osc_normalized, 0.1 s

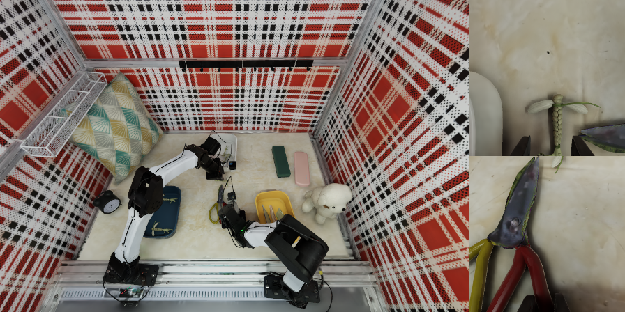R 276 -49 15, 67 27 -69, 28 -95 -10, 13. L 441 4 49, 11 -42 -90, -99 -6 -10, 29. Camera -72 -103 892, 61 5 -79, 8 -100 0

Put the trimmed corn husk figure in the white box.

[0.000, 0.000, 0.000, 0.000, 0.000, 0.000, 1.00, 0.009, -0.002, -0.035, 0.003, 0.005, 0.002, 0.34]
